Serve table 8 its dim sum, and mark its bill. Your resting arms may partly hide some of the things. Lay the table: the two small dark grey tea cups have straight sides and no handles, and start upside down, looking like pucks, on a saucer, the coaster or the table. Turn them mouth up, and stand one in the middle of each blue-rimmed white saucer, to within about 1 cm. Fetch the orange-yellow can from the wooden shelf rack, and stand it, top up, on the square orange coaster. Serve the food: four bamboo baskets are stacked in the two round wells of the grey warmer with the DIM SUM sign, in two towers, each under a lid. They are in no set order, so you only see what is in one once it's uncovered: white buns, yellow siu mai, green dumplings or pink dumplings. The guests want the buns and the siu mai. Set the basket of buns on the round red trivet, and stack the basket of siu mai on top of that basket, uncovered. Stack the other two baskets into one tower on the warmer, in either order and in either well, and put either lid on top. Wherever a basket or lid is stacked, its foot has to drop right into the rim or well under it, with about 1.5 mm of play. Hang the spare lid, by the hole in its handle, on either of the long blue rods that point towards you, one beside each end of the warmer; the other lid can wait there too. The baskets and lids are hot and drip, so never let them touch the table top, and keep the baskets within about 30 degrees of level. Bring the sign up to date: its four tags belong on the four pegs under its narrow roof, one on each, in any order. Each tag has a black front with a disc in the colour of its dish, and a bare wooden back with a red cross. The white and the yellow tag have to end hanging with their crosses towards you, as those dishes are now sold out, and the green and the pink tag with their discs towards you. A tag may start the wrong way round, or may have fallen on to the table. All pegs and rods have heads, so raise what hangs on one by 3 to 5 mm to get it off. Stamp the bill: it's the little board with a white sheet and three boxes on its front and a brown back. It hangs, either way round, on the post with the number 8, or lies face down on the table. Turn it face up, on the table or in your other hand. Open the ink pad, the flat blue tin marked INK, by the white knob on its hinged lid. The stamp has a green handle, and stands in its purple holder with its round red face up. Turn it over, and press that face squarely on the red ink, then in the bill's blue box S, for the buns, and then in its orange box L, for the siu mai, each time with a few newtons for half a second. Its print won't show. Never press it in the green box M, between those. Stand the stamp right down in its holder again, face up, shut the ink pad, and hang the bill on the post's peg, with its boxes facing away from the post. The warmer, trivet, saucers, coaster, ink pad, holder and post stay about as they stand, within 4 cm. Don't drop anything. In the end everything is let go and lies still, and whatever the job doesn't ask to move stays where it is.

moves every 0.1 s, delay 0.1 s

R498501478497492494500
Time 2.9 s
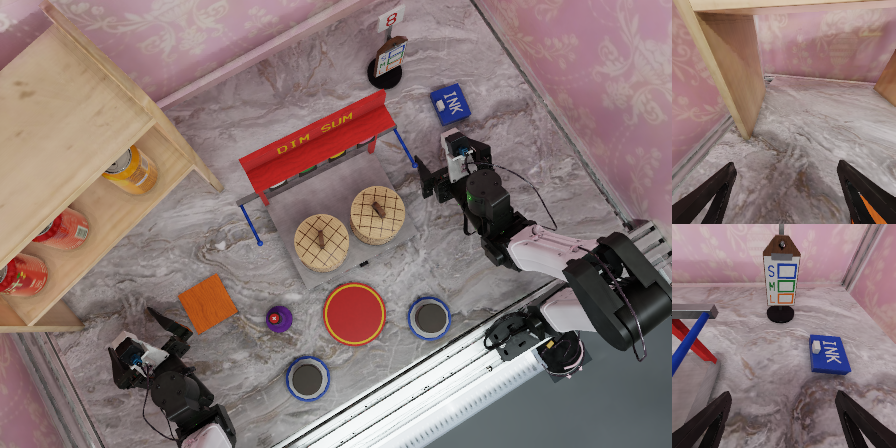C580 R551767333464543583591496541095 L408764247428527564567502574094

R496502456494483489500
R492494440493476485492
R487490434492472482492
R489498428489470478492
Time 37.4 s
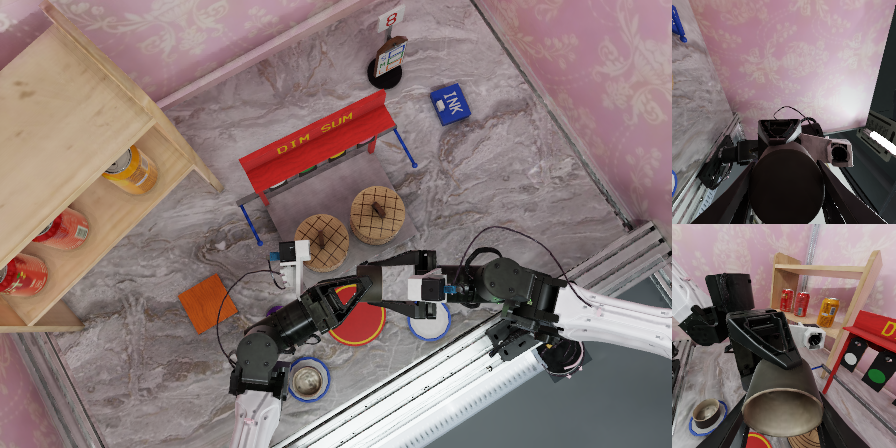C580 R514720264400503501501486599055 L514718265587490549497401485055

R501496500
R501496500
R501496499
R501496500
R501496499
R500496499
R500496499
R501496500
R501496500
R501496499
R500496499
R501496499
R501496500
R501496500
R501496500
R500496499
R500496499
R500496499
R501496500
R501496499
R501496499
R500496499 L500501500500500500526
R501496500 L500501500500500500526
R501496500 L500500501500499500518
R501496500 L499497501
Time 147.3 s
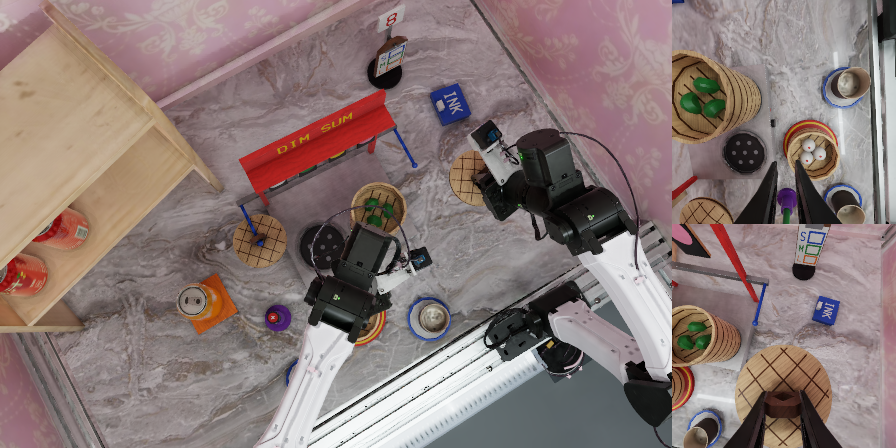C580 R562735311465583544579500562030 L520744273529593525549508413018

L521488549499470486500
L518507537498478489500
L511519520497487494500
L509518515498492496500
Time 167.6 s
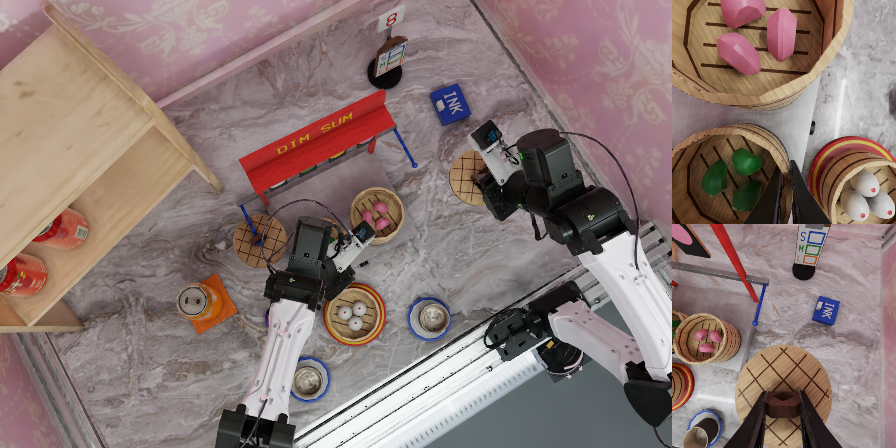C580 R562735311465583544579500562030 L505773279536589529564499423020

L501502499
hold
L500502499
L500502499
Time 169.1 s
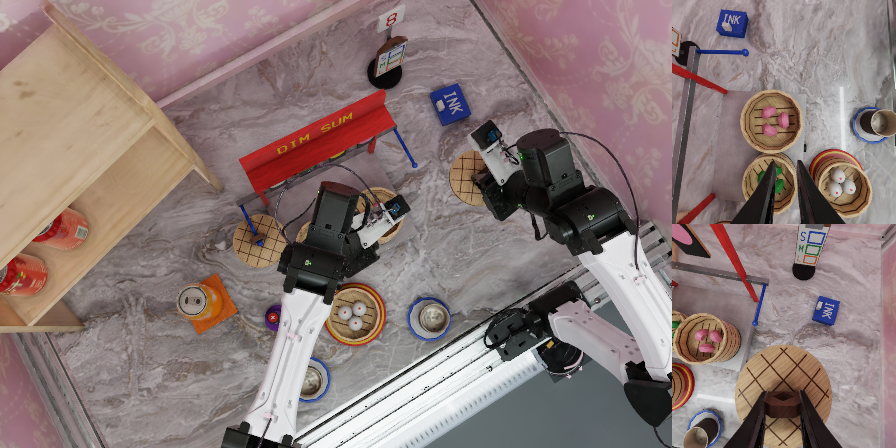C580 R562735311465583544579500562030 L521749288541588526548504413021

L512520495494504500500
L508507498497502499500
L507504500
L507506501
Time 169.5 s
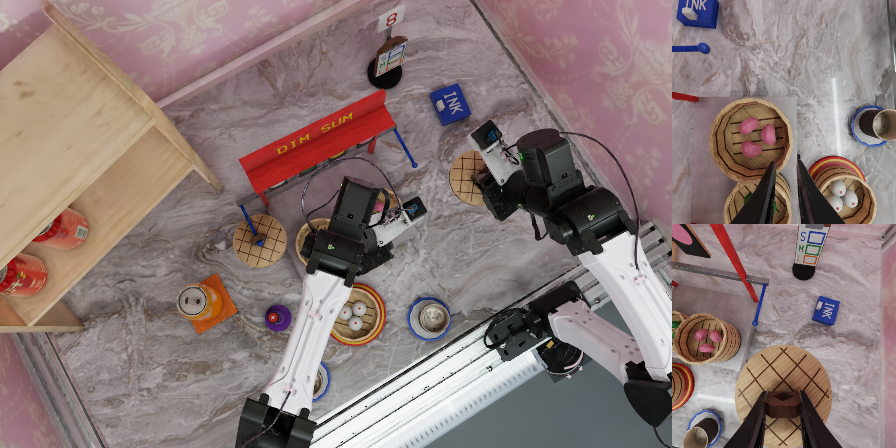C580 R562735311465583544579500562030 L522753287540589523547502412021

L507504501
L506502499
L506500498
L506499497
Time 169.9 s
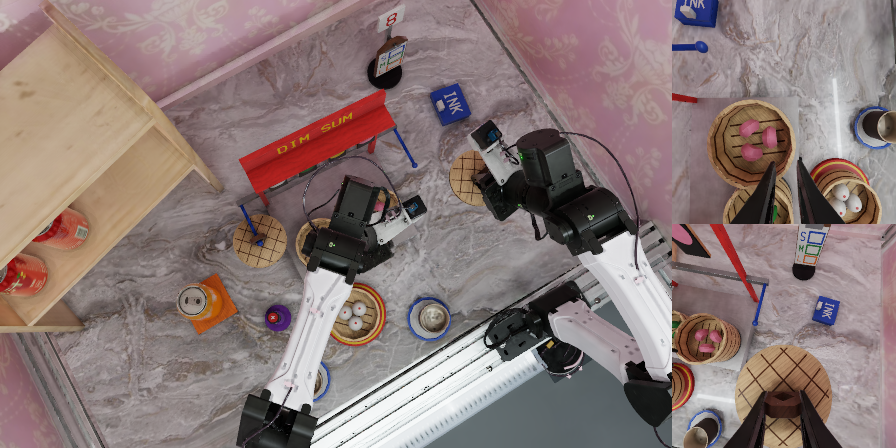C580 R562735311465583544579500562030 L522754288540589523547502412021

L506500497
L505500497
L505500497
L506500497
L506500497
L506500497
L505500497
L505500497
L505500497
L506500497
L506500497
L505500497
L505500497
L506500497
L506500496
L505500497
L505500497
L505500496
L505500496
L505500496
L505500496
L506501497
L507503497
L506503497
L506503498
L505502498
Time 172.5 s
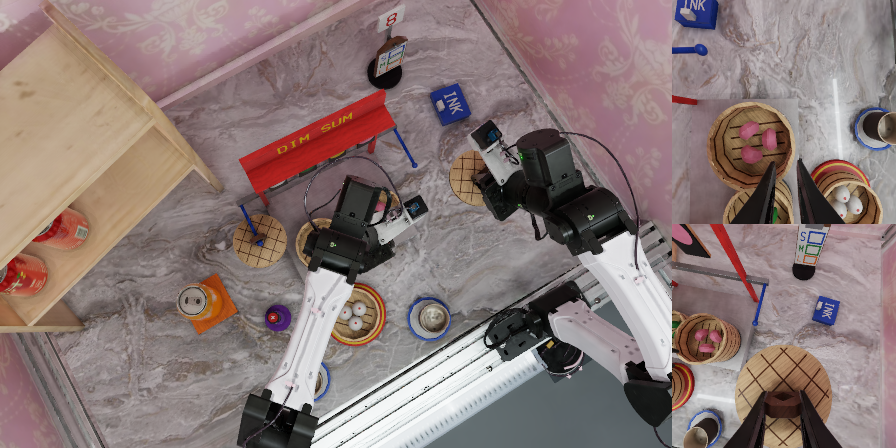C580 R562735311465583544579500562030 L523755288540589523546502411021

L505502497
L505502497
L504501497
L504501497
L504501497
L504501497
L504501497
L504501497
L504501497
L504501497
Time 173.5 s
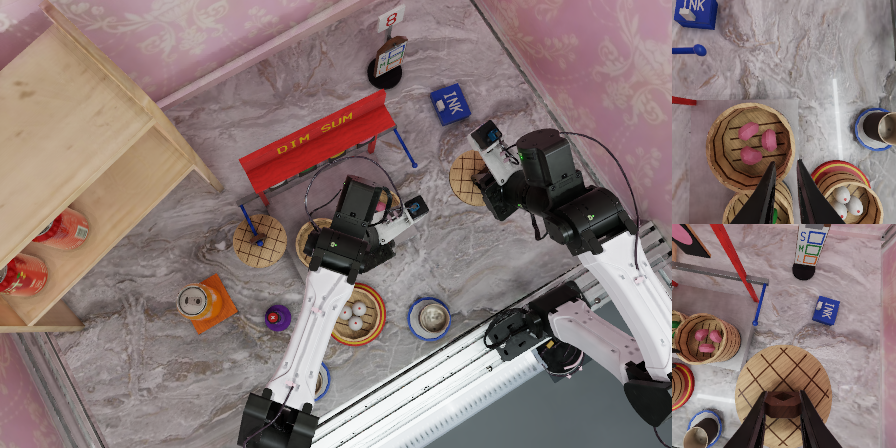C580 R562735311465583544579500562030 L523755288540589523546502411021

L503501498
L502501498
hold
hold
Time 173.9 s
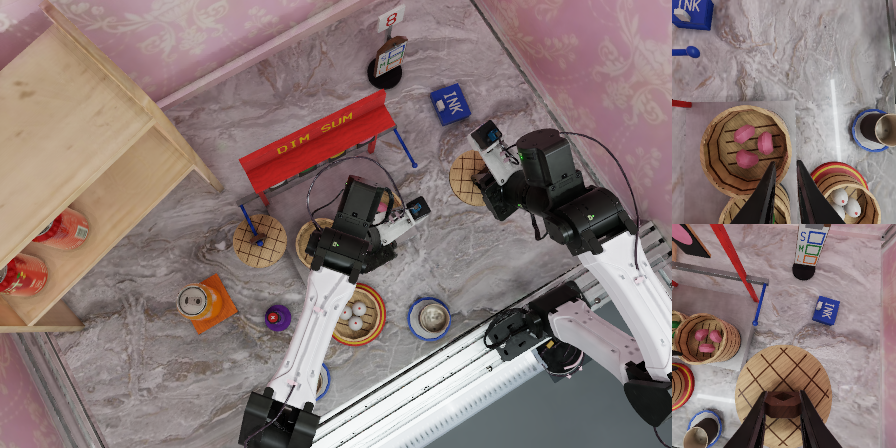C580 R562735311465583544579500562030 L524755288541588522546500411021

hold
L505508502500493500500
L510516505500488501500
L511521507500487501500
L510518510501489501500
L504515513502491501500
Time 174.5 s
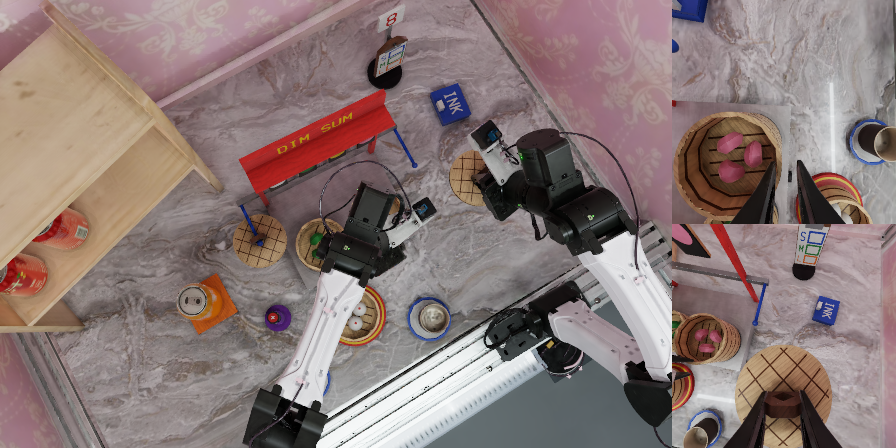C580 R562735311465583544579500562030 L529761288540589523554498416021

L499513512502494502500
L498511509502496502500
L499510507502497502500
L499507506502498502500
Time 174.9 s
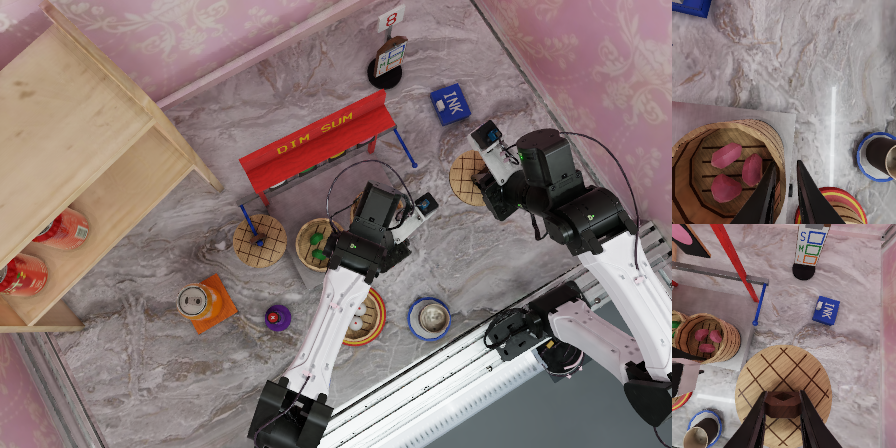C580 R562735311465583544579500562030 L530763290540588525556498417021

L498506504502498502500
L498504503502499502479
L498503503501499501479
L498501502501499501493
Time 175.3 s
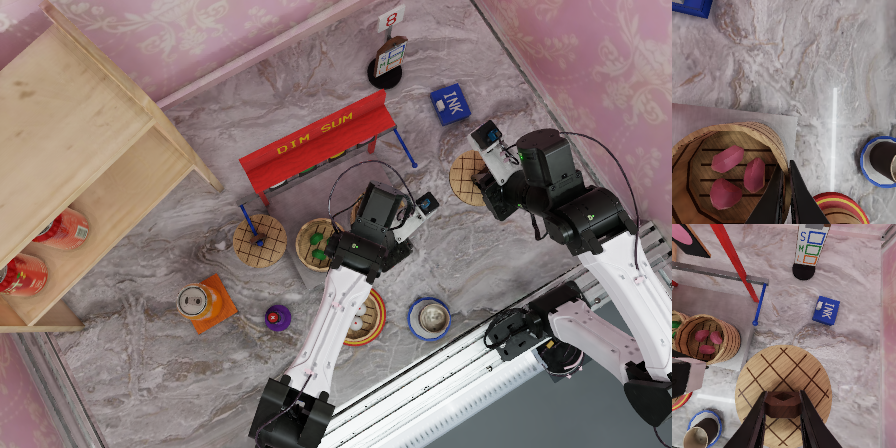C580 R562735311465583544579500562030 L530764290539588526557499418007

L499501501501500501493
L499479501502500500493
L498456501503500500493
L485439495504500500493
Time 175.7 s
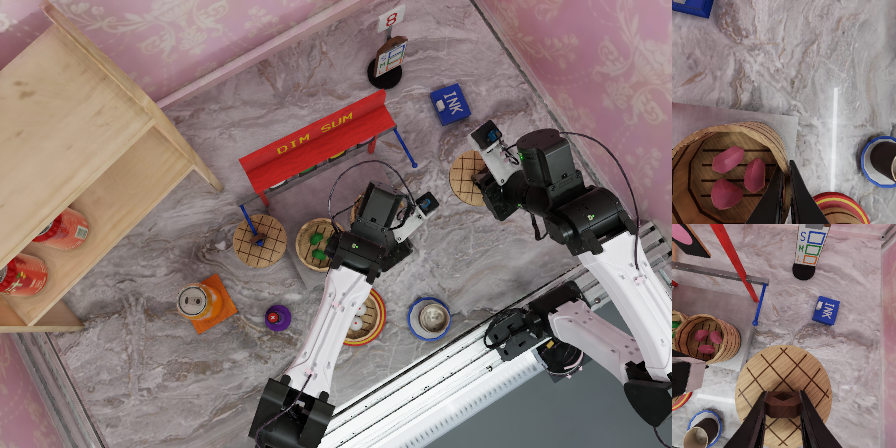C580 R562735311465583544579500562030 L530762290539589525557499418007

L472430489504499500494
L448446472501499501493
L430453462500498501493
L428470464
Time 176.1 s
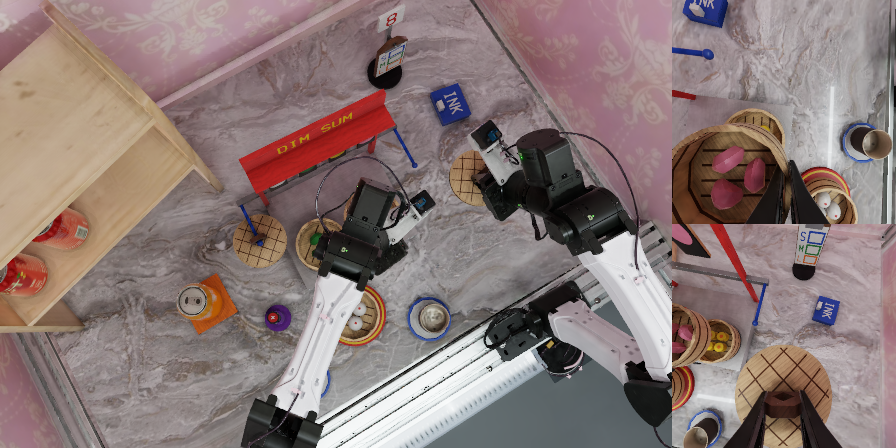C580 R562735311465583544579500562030 L520749285539589524558497419007

L437486470504500500494
L466510483505502500494
L487526493505504500494
L500519503507504499494
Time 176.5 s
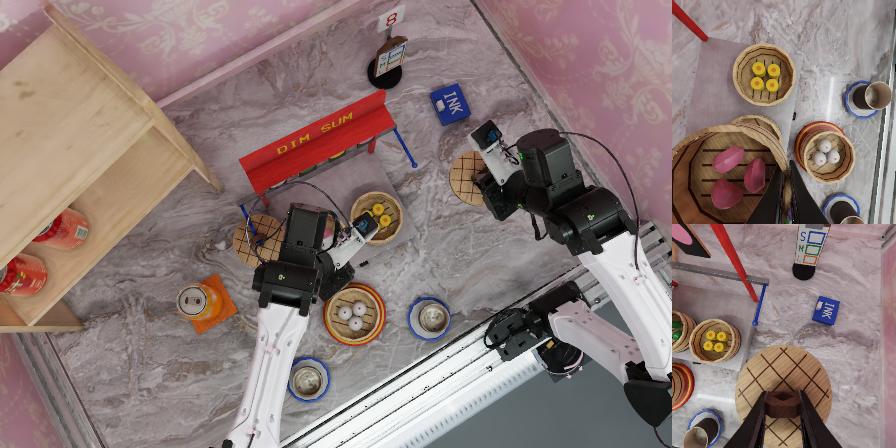C580 R562735311465583544579500562030 L503754275536591521561494421007

L502506509509503499494
L503497512510502498494
L502498510508502499494
L501497506506502499494
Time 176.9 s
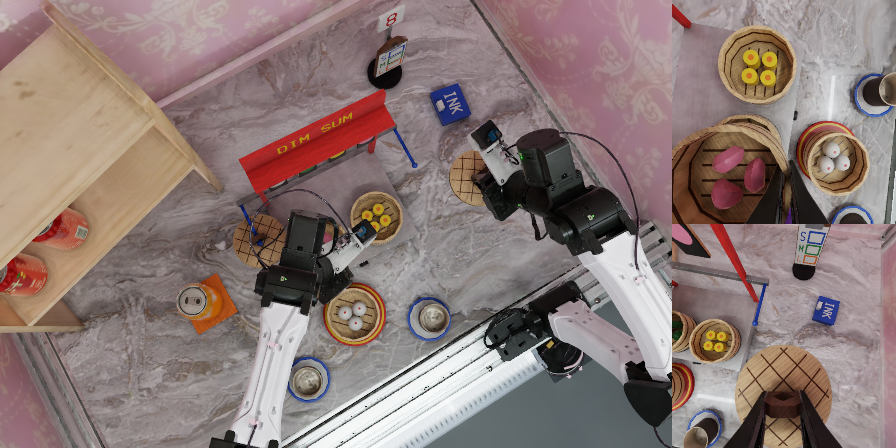C580 R562735311465583544579500562030 L504759276537590523560496420007

L501494505506502500494
L501493504505502500494
L500493503505502500494
L500493503504502500494
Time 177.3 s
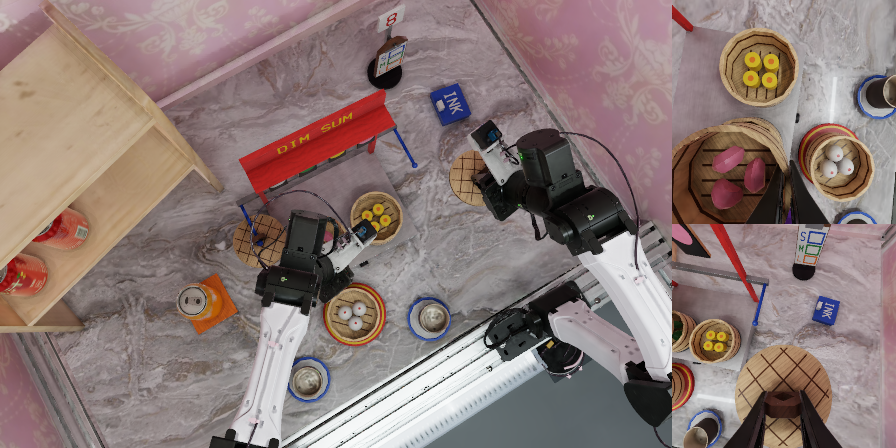C580 R562735311465583544579500562030 L504759276538589524560497420007

L500493503504502500494
L500493503504502500494
L500493503504502500494
L500493503504502500494
L500493503504502500494
L500493503504502500494
L500493502504501500494
L500493502503501500494
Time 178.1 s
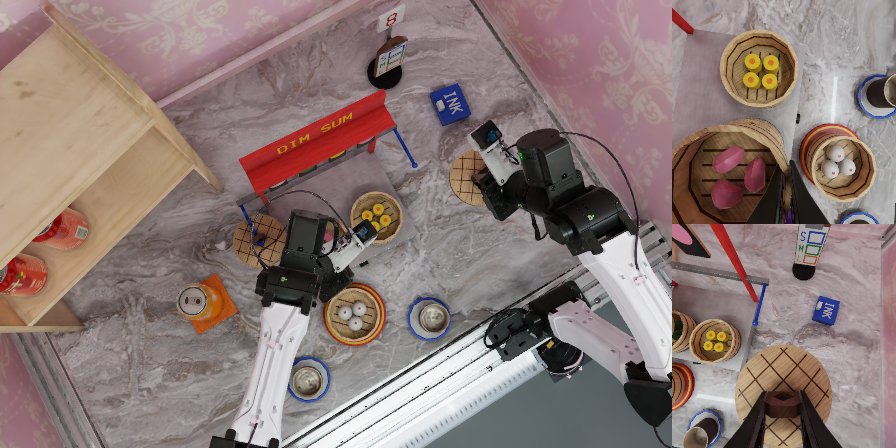C580 R562735311465583544579500562030 L504759277538589525559498419007

L499494501
L499494500
L499494500
L499494500
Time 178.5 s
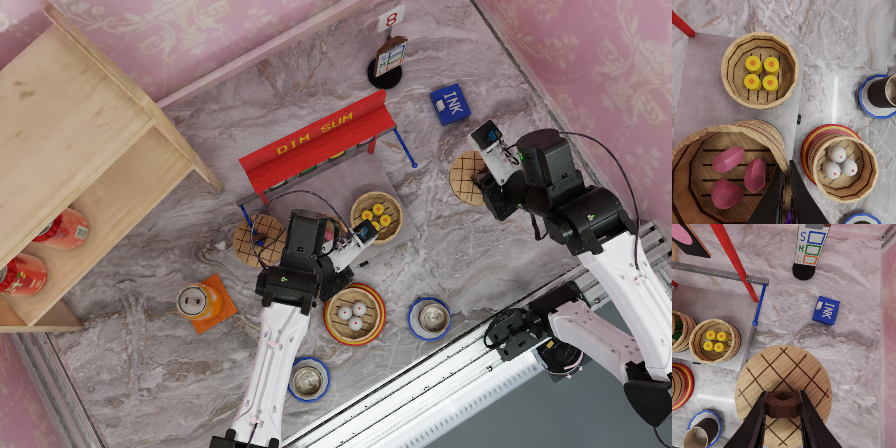C580 R562735311465583544579500562030 L504759277538589525558498419007

L499494500
L499494500
L499494500
L499494500
L500494500
L499496500
hold
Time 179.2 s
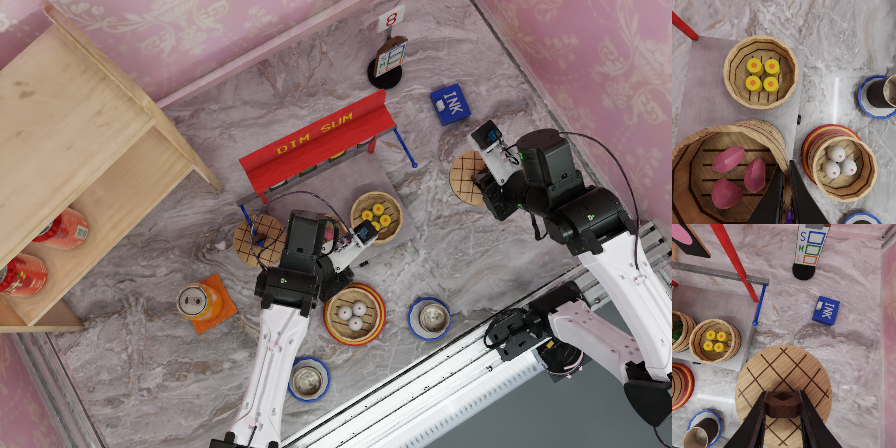C580 R562735311465583544579500562030 L504757277538589527558499419007

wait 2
L499507501499499499494
L499513502
L500516502
L500517502
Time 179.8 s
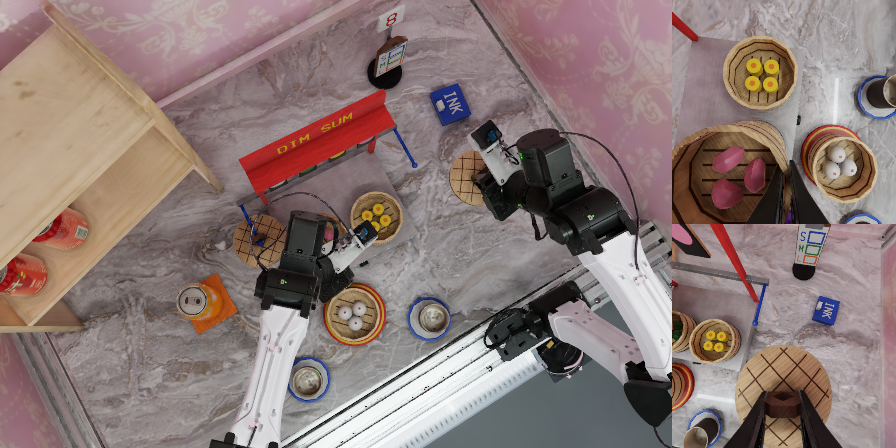C580 R562735311465583544579500562030 L504759277538588526558499419007

L500513503
L500511503
L500509503
L500509502
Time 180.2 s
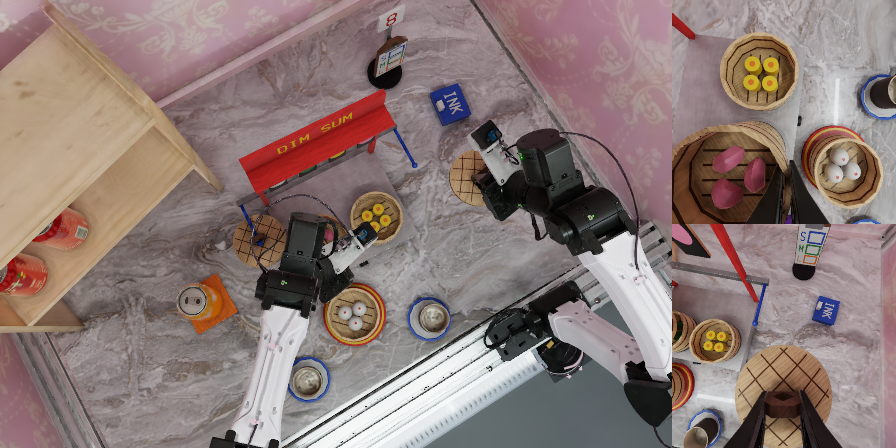C580 R562735311465583544579500562030 L504760277539588528558500419007

L500509501
L500510501
L500510500497498500494
L500510500497498500494
L500510500497499500494
L499510500497499500494
L499510500
L500510500
L500510500
L499510500
L500510500
L499510500
L500510500
L499510500
L499510500
L500510500
L499510500497499500494
L499510500
L500510500
L500510500
L499510500
L499511500498498501494
L499512501498498501494
L499511501498498501494
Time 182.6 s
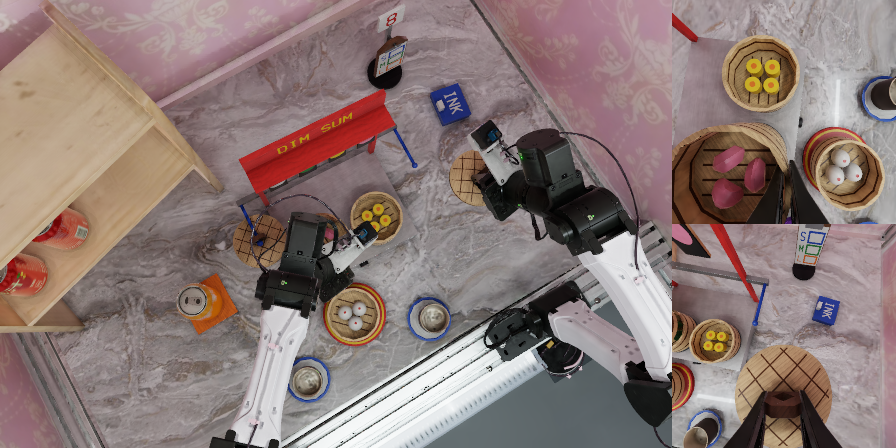C580 R562735311465583544579500562030 L504760277539588528558500419007

L498509501498498501494
L498509501498498501494
L498509501498498501494
L498509501498498501494
L498509501498498501494
L498509501497498501494
L498509500497498501494
L498509500497498501494
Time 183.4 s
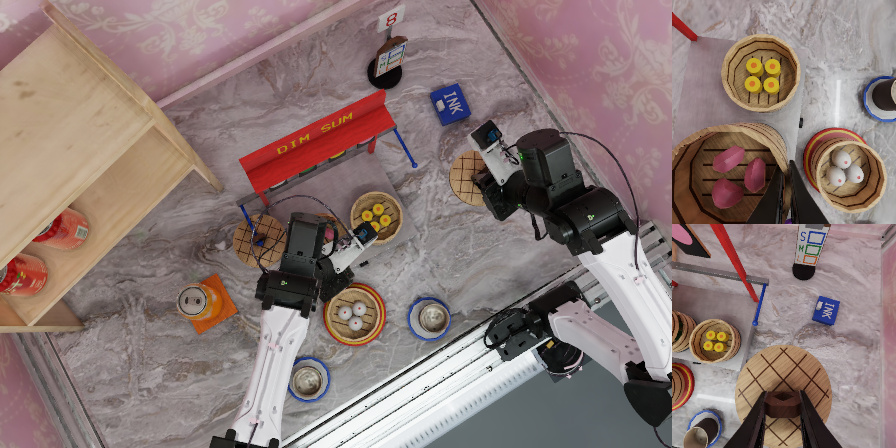C580 R562735311465583544579500562030 L505760278539588528558500419007

L499509500498499501494
L499509500
L498509500498499501494
L498508500498499501494
L498508501
L499508500
L499508500
L499508500
L498508500498499501494
L498508501498499501494
L499507501
L499507500
L499507500
L498506501
L498506501
L499506500
L499507501
L499508501498498502494
L498508501498498502494
L498507501
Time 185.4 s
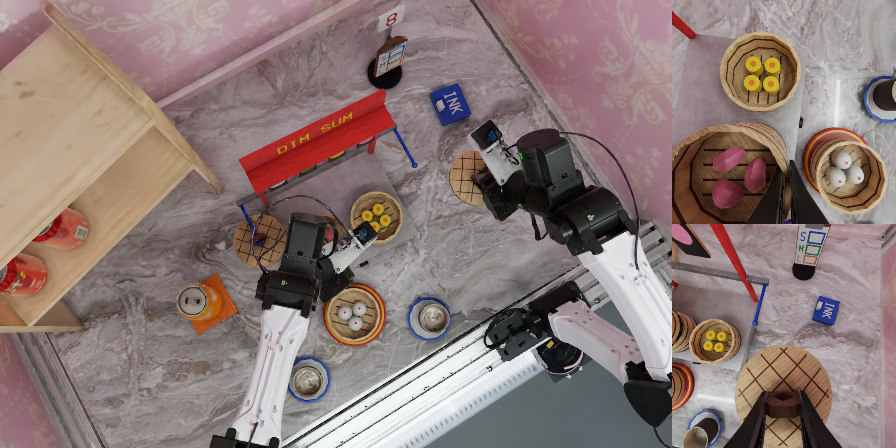C580 R562735311465583544579500562030 L504761278539588528559500419007

L497507501
L497507501
L497507501
L498507501
L498507501
L498506501
L498504501
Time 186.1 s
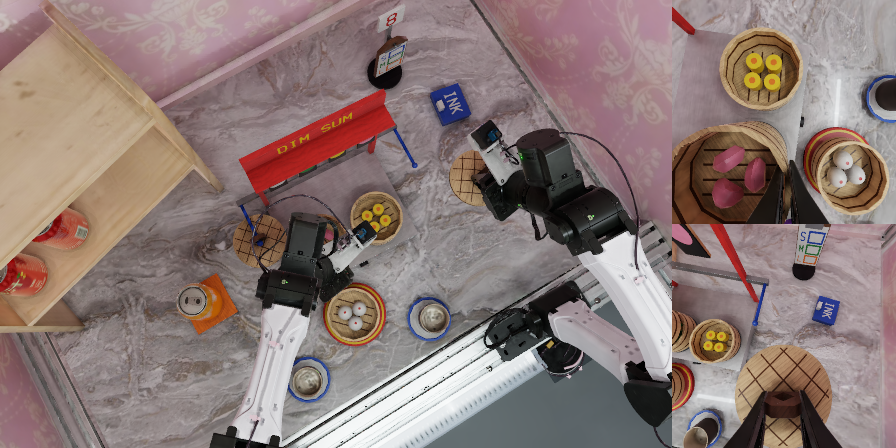C580 R562735311465583544579500562030 L504762278538588528560499420007

L498504501
L499503501
L499502501
L499502501
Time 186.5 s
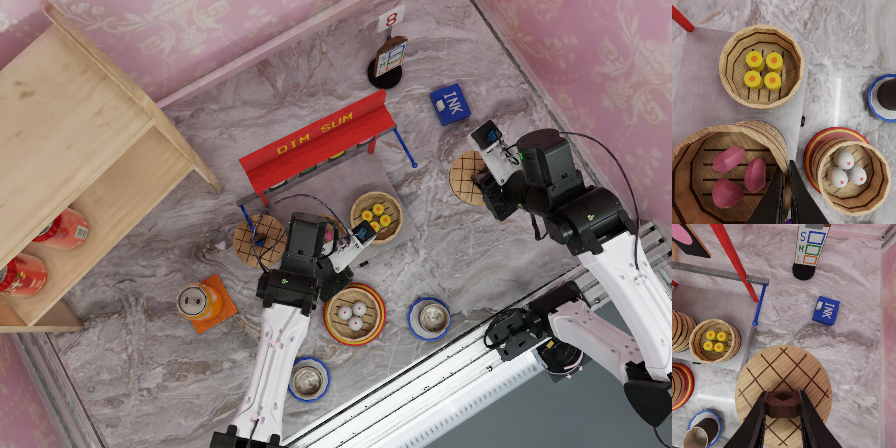C580 R562735311465583544579500562030 L504762278538589527560499420007

L499502501
L499502501
hold
hold
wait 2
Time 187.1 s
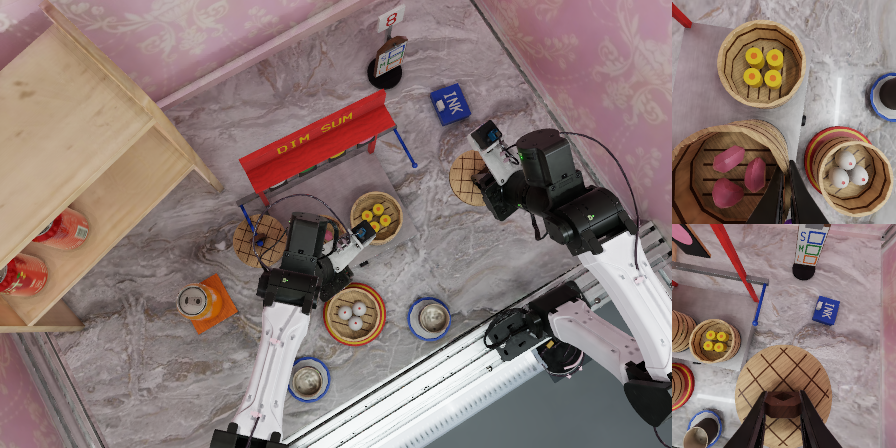C580 R562735311465583544579500562030 L504763278537589527560499420007

hold
L501500500
L501501501
L501502501
L501503500
L501504500
L501505500
L501505499
L501505498
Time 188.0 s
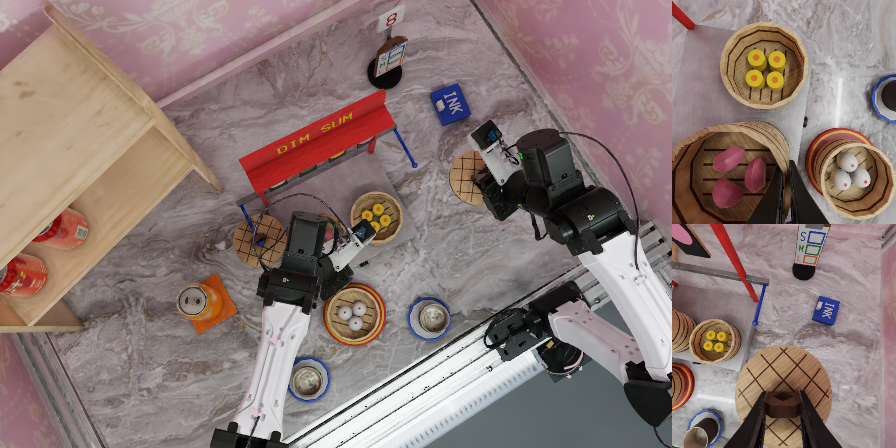C580 R562735311465583544579500562030 L504763278537589528560500420007

L500505498
L501505498
L501505498
L501505497
L500505497
L500505498
L501505497
L501505497
L501505497
L501505497
L501505497
L501505497
L501505497
L501504497
L501504497
L501502497
L501498497
L501496497
L501493497
L501490496
L501487496499501500494
L500487498
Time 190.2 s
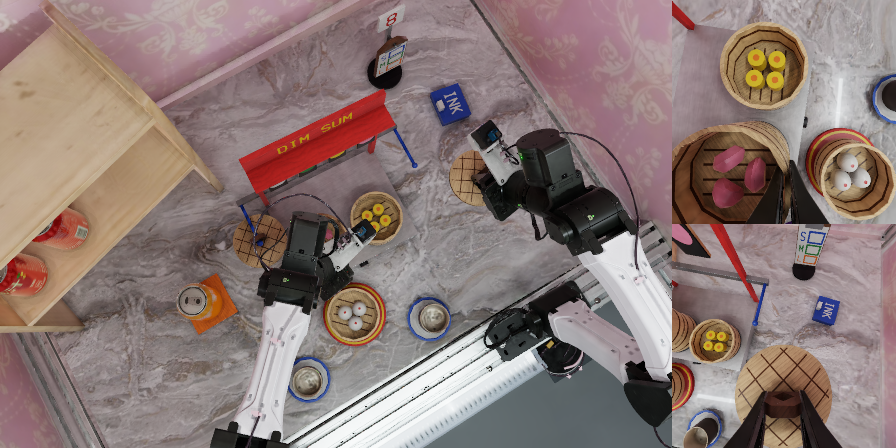C580 R562735311465583544579500562030 L504763278537589527560499420007

L501487500
L501488500
L501489500
L501489501
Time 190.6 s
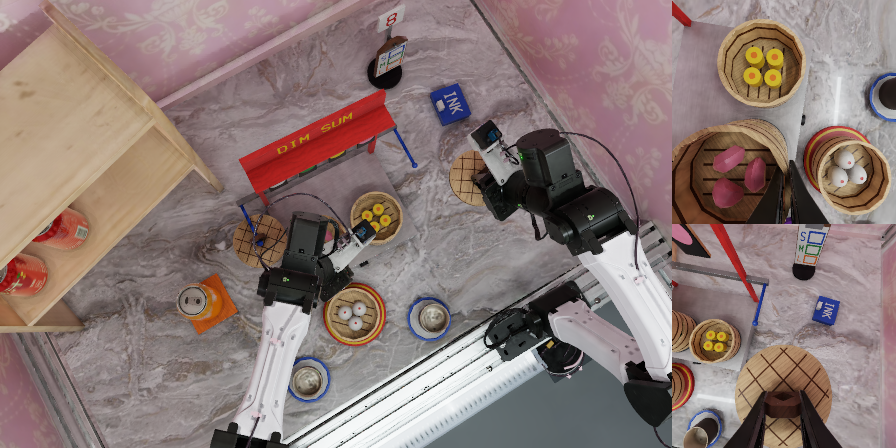C580 R562735311465583544579500562030 L504763278536589526560499420007

L501489501
L501489501
L501489501
L501489501
L501489501
L501489501
L501489501
L501491501
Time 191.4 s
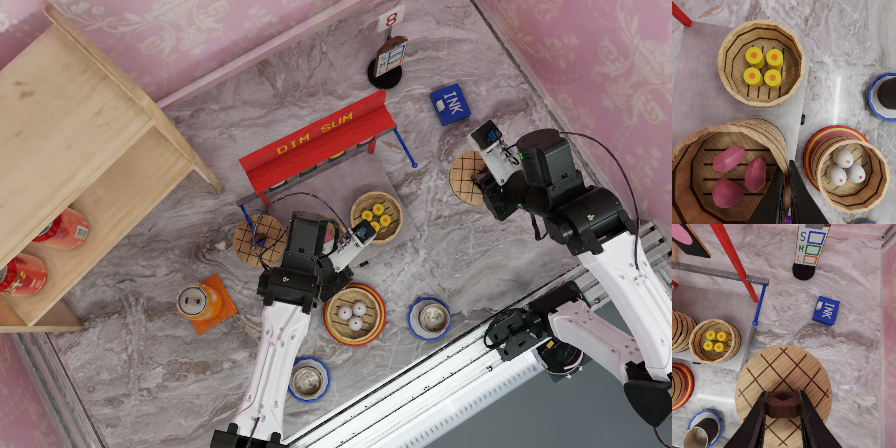C580 R562735311465583544579500562030 L504762278536589526560499420007

L501493500
L501494500
L501494500
L501494501
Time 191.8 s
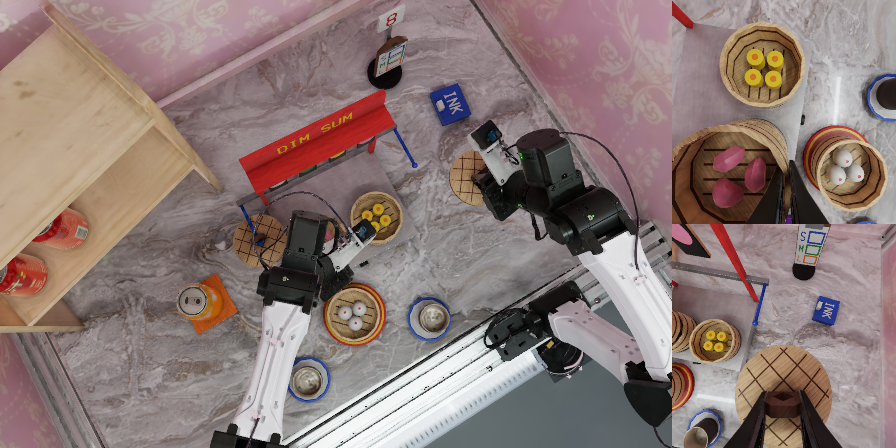C580 R562735311465583544579500562030 L504762278536589526560499420007

L501494501
L501494501
L501494500
L501494500
L501494500
L501494500
L501494500
L501494501
L500495500
L499496499
L498497498
L497498498
L495498497
L495499497
L495500496
L494500496
L493500496
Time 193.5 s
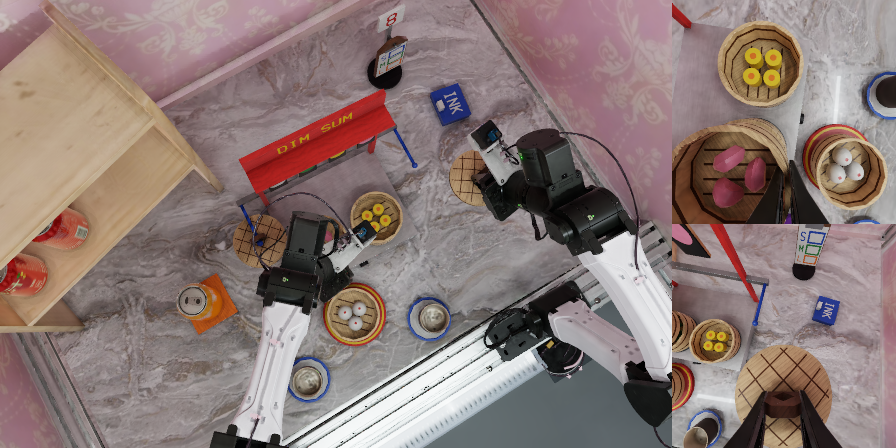C580 R562735311465583544579500562030 L503762277536590526560499420007

L493499497
L493499498
L494500498
L495499498
